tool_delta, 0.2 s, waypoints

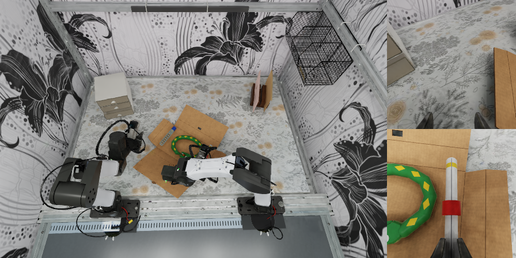R 51 880 329, 33 74 59, 89 -3 -45, 13. L -253 865 482, 23 42 87, 93 15 -32, 41. Camera 936, 1 87 50, 100 -2 0

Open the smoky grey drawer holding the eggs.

R494501503495496511487 L494419511540502470499
